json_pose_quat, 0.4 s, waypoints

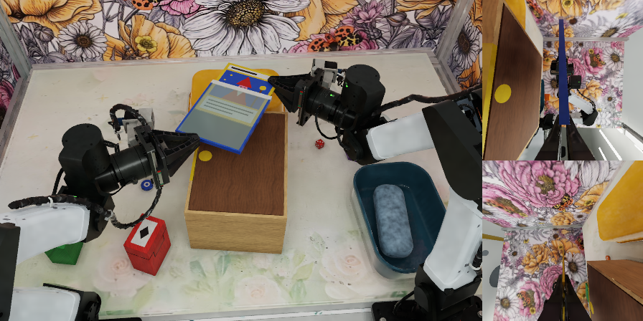R 418 -60 215, 61 79 -1, -3 2 -100, 3. L 267 99 223, 42 -91 -1, 2 0 100, 7. Camera -240 47 813, 61 -4 -79, -6 -100 0
{"right": {"position": [0.418, -0.060, 0.215], "rotation": [0.670, -0.667, 0.242, -0.217], "gripper": 0.003}, "left": {"position": [0.267, 0.099, 0.223], "rotation": [0.687, 0.693, 0.160, 0.146], "gripper": 0.007}}

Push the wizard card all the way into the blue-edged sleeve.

{"right": {"position": [0.401, -0.055, 0.223], "rotation": [0.668, -0.666, 0.235, -0.234], "gripper": 0.000}, "left": {"position": [0.267, 0.100, 0.226], "rotation": [0.689, 0.691, 0.153, 0.153], "gripper": 0.000}}
